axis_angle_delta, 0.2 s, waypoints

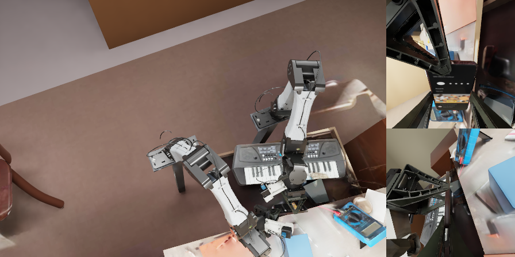R 364 32 228, -10 89 -45, 78 -21 -59, 8. L 365 92 223, 78 -18 -60, -59 15 -80, 64. Camera 363 -294 1486, -31 12 -94, 37 93 0

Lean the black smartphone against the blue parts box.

right position: -0.2 0.1 -0.5; rotation: -0.88 -0.28 0.38 1.4; gripper: 0.0
left position: 0.3 -0.1 0.4; rotation: -0.36 -0.93 0.07 0.6; gripper: 9.2
